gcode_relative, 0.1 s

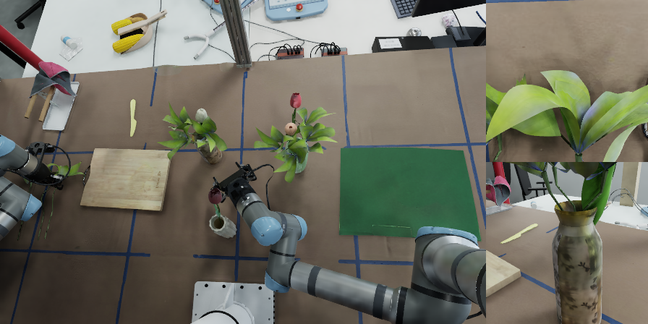R 484 27 103, 72 51 -46, 57 -82 -1, 88. L 449 692 50, -15 4 -99, -2 -100 -4, 3. Camera 166 -193 1093, 33 15 -93, 3 -99 -15

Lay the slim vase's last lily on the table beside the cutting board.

T1 G91 G1 X3.2 Y2.0 Z-2.7
T2 G91 G1 X-0.1 Y0.0 Z-2.1 A0.0 B0.0 C0.0 S0.1
